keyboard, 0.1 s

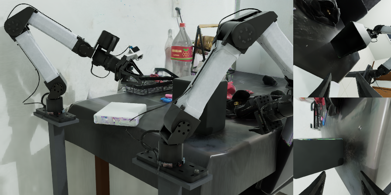R 320 329 1050, -45 47 76, 34 88 -34, 65. L -27 244 1287, 86 44 -27, 10 -66 -75, 50. Camera 401, 0 24 97, 100 0 0

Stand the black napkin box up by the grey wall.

R> d2 r10 s2 k2 l2 x1 L> d4 r2 s3 i1 e2 l2
